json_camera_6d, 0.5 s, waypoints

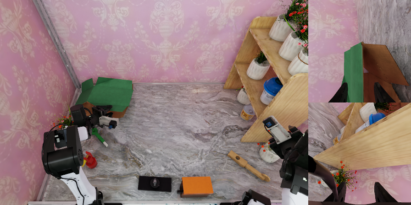R 473 107 662, 38 -39 84, 60 -59 -54, 46. L -231 41 965, 59 -40 70, -5 85 52, 42. Camera 891, 0 -62 -78
{"right": {"position": [0.473, 0.107, 0.662], "rotation": [-0.704, -0.710, -0.010, 0.601, -0.589, -0.540], "gripper": 0.046}, "left": {"position": [-0.231, 0.041, 0.965], "rotation": [0.809, 0.339, -0.479, -0.047, 0.851, 0.523], "gripper": 0.042}}

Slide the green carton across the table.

{"right": {"position": [0.473, 0.107, 0.662], "rotation": [-0.704, -0.710, -0.010, 0.602, -0.589, -0.539], "gripper": 0.045}, "left": {"position": [-0.228, 0.037, 0.979], "rotation": [0.828, 0.320, -0.461, -0.042, 0.855, 0.517], "gripper": 0.042}}
